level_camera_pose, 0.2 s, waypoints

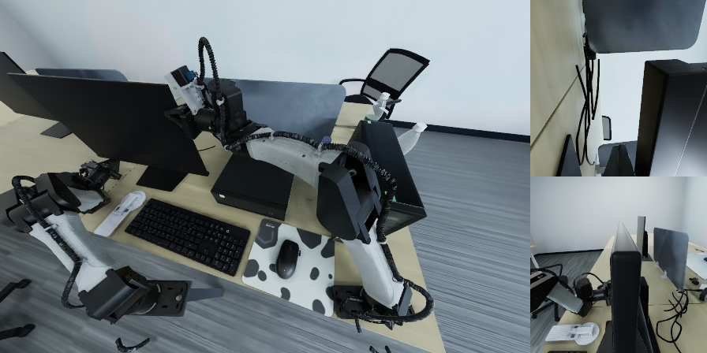R -263 210 380, -97 -8 24, 23 7 97, 9. L -687 467 478, 24 -10 97, -3 -99 -10, 0. Camera 543, -2 80 60, 100 3 0
R434552345403492524523507597009 L328617369524490597497401490000

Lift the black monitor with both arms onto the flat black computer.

R436545343404487524523505597000 L328608369523485596503401484000
